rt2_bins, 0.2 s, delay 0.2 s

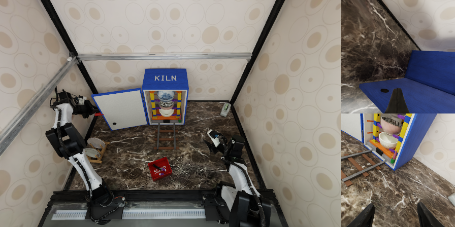R 293 -263 161, 79 51 -33, 60 -74 30, 60. L 492 439 197, 59 -50 -63, 30 -60 75, 0. Camera -145 -36 907, 64 0 -77, -1 -100 0

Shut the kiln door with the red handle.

0 128 127 128 129 127 128 93 128 128 128 128 128 128 255
